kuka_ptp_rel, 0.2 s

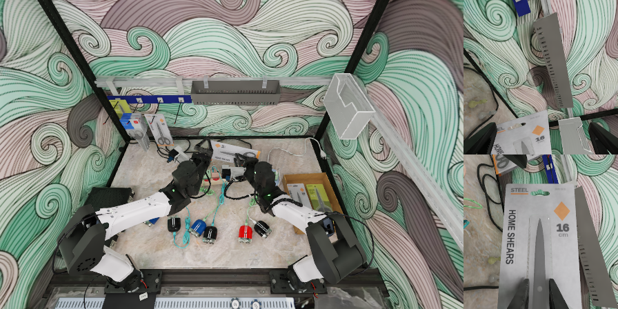R joints 27 85 44 35 -4 -72, 404 -83 246, 85 52 -10, 25 -22 94, 20. L joints -45 90 57 32 -36 -72, 403 44 305, 99 -16 -1, -4 -30 95, 95. Camera -108 -69 883, 64 1 -77, 0 -100 -1

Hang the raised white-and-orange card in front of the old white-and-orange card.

R: PTP_REL {A1 1.17, A2 3.43, A3 0.91, A4 4.29, A5 0.09, A6 -0.81}
R: GRIP(13.9)
L: PTP_REL {A1 0.04, A2 0.07, A3 0.15, A4 -0.09, A5 -0.05, A6 -0.35}
L: GRIP(96.0)
